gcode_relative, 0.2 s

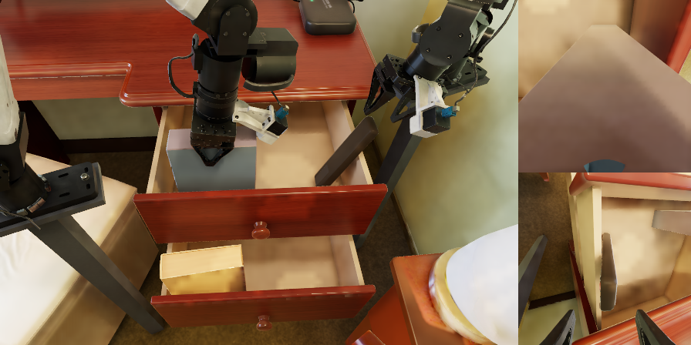R -62 -203 448, 14 33 -94, 31 88 35, 57. L -11 111 426, 7 18 -98, -94 34 0, 47. Camera -391 180 842, 57 -24 -79, -39 -92 0

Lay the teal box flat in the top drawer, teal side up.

T1 G91 G1 X0.0 Y0.0 Z0.0 A0.0 B0.0 C0.0 S56.4
T2 G91 G1 X3.7 Y-1.7 Z9.9 A-0.5 B-1.8 C-0.5 S4.2
